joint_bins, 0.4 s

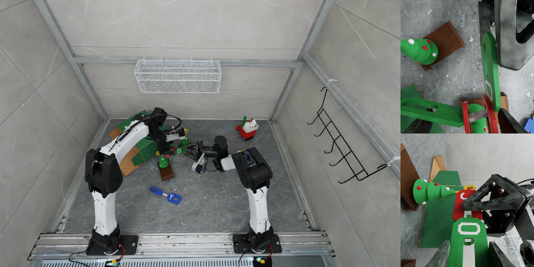R joints 21 123 60 62 -64 -91, 386 12 142, 7 100 -1, 0 1 100, 43. L joints -22 118 109 -66 19 53, 401 82 143, 10 -40 -91, -98 -22 -1, 74. Camera -124 -42 876, 65 -2 -76, -1 -100 2

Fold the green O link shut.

128 128 128 128 126 129 0 121 136 141 125 126 122 175
